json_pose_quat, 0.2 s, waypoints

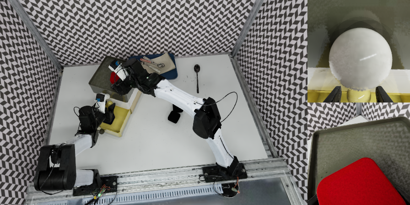R 429 160 220, 50 66 -56, 80 -60 0, 84. L 372 227 108, 85 -38 -36, -41 -91 1, 43. Camera -116 29 942, 49 -3 -87, -9 -100 -2
{"right": {"position": [0.429, 0.160, 0.220], "rotation": [0.211, -0.790, -0.392, -0.421], "gripper": 0.084}, "left": {"position": [0.372, 0.227, 0.108], "rotation": [0.122, 0.807, -0.169, 0.553], "gripper": 0.043}}

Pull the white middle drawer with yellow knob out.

{"right": {"position": [0.421, 0.151, 0.193], "rotation": [0.194, -0.808, -0.404, -0.383], "gripper": 0.085}, "left": {"gripper": 0.038}}
